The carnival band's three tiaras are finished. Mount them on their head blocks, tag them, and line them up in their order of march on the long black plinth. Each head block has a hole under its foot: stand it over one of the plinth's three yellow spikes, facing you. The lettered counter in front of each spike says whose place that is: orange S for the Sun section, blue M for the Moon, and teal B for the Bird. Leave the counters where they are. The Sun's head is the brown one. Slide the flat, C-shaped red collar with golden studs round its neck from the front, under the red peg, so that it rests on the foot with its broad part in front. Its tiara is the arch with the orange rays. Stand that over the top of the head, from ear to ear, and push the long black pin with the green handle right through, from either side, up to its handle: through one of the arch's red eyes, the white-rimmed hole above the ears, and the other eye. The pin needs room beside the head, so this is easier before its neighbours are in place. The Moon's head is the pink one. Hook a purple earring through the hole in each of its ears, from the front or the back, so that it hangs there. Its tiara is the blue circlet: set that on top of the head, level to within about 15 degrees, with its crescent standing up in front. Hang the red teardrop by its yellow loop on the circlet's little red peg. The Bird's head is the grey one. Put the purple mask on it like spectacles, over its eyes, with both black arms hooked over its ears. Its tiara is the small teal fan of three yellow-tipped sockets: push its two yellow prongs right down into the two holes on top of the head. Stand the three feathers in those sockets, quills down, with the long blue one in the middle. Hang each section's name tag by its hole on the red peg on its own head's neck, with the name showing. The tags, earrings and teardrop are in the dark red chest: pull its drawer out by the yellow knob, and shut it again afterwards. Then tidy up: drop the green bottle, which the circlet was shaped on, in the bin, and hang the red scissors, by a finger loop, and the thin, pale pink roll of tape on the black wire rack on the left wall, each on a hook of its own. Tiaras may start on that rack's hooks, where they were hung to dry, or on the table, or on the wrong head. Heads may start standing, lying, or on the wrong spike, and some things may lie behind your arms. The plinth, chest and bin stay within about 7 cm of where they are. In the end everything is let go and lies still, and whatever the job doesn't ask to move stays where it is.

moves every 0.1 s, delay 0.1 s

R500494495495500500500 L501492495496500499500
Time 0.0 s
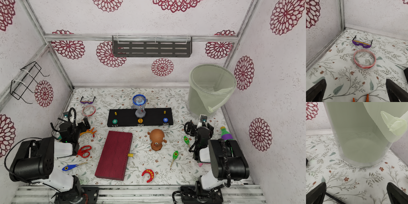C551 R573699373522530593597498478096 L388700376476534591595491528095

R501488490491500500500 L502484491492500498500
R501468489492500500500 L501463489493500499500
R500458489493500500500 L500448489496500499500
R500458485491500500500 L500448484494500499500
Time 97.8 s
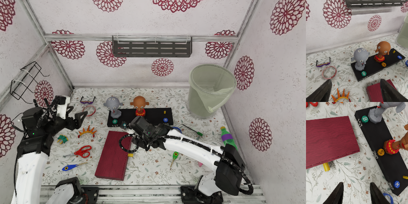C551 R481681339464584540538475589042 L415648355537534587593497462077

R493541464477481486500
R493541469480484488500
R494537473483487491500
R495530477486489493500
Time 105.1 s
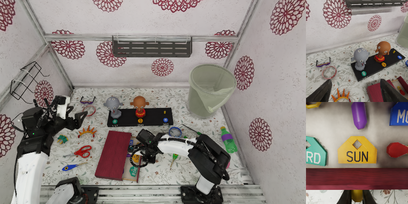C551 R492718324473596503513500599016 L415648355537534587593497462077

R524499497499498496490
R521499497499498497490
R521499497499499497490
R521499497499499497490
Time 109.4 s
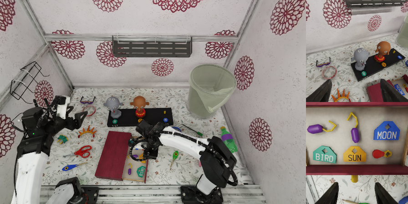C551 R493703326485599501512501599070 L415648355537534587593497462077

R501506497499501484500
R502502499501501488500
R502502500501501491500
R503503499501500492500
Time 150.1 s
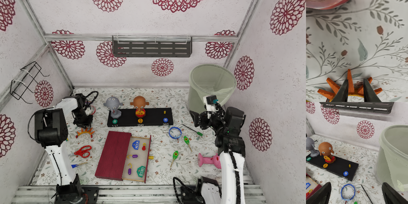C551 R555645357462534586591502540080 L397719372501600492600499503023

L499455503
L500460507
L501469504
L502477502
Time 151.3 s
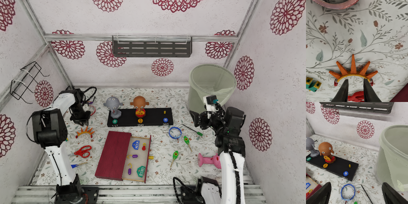C551 R555645357462534586591502540080 L396708372500600491600500503023

L501499502
L501502500
L501502500
L501502500
L501502500
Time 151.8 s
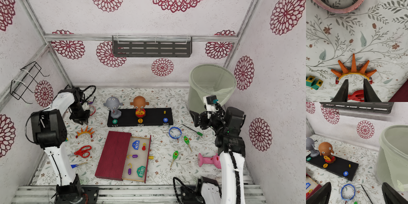C551 R555645357462534586591502540080 L396707373500600492600500504023

L501502500
L500502500
L500502500
L500502500
L500502500
L497512501501501500500
L495520501
L494525501502501500500
L495526499
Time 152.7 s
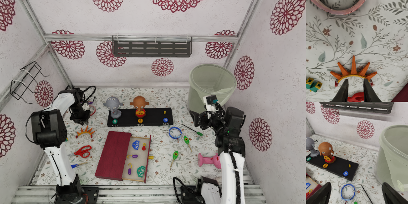C551 R555645357462534586591502540080 L396710373500600493600500504023

L495524500
L496521500500502500500
L497518500
L498518498
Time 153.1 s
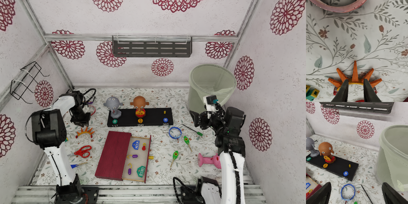C551 R555645357462534586591502540080 L395714373500600495600500504023

L499520495497501500500
L499522493496501500500
L499522493496501499500
L499519493496501499500
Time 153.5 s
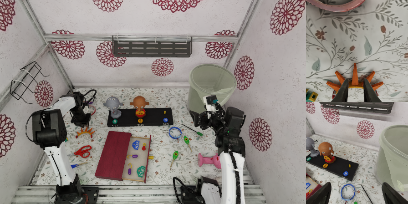C551 R555645357462534586591502540080 L395716372500600494600500504023

L499515495497501499500
L499513495
L499512495
L499512495
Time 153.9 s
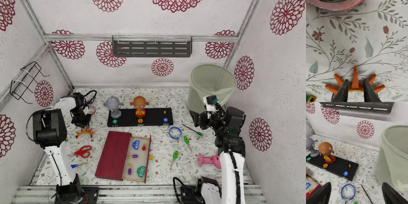C551 R555645357462534586591502540080 L395717372500600494600500504023

L499512495497501500477
L499511496498501500477
L499507497498501500492
L500504498
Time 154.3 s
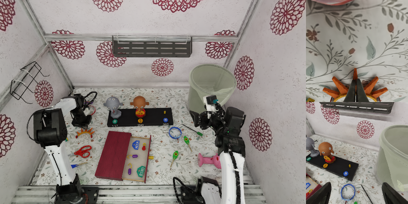C551 R555645357462534586591502540080 L395719372500600493600500503000

L500504497
L500504498
L500504498
L500504498
L500503498
L500503498
L500503498
L500503498
L500503498
L500503498
L500503498
L500503498
L500503498
L500503498
L500503498
L500503498499500500525
L500503498499500500525
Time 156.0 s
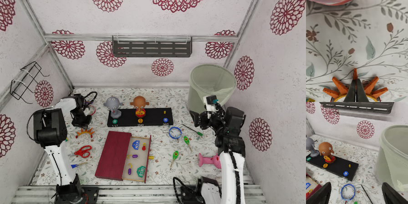C551 R555645357462534586591502540080 L395719372501600493600499503007

L500503498499500500517
L495503498
L495503498
L495503498
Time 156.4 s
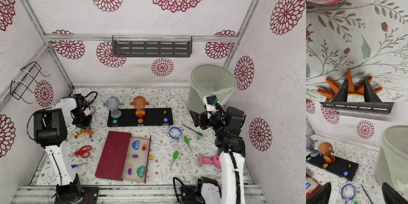C551 R555645357462534586591502540080 L396719372503600493600498502023

L495503498
L495503498
L495503498
L495503498
L495503498
L495503498
L495503498
L495503498
L495503498
L495504498
L495503498
L495503498
L495503498
L496489498
L497475499
L496465501
L497455503
L497460505502500502500
L498469503502500502500
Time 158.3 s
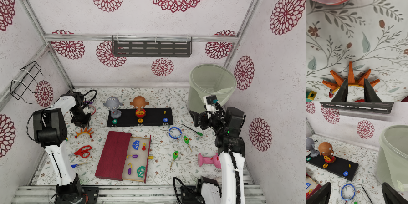C551 R555645357462534586591502540080 L396713372502599490600498502023

L499477500502500502500
L498479501503500502500
L498480504504500503500
L498480505504500503500
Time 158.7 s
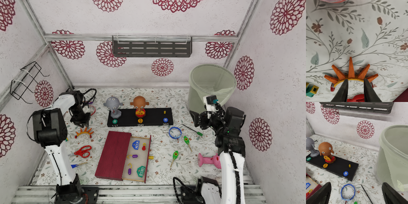C551 R555645357462534586591502540080 L396713371502599488600498502023

L498480506505500502500
L499482506505500502500
L500486503504499501500
L500491502
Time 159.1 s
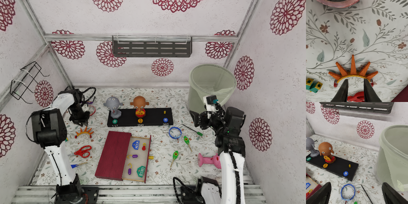C551 R555645357462534586591502540080 L395709372501600491600500502023

L500497502
hold
hold
hold
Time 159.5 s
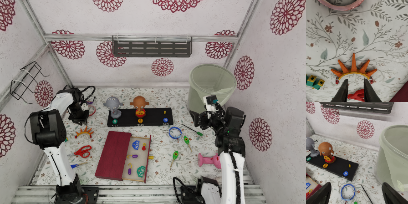C551 R555645357462534586591502540080 L395707372500600492600500503023

hold
hold
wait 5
L497512502501501500500
L495519503502501501500
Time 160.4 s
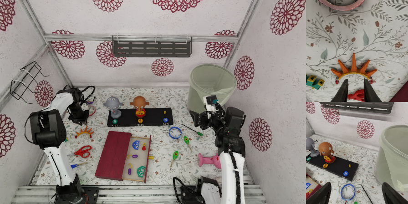C551 R555645357462534586591502540080 L395707372500600493600500503024

L495525502
L495527498
L495525497
L496524496
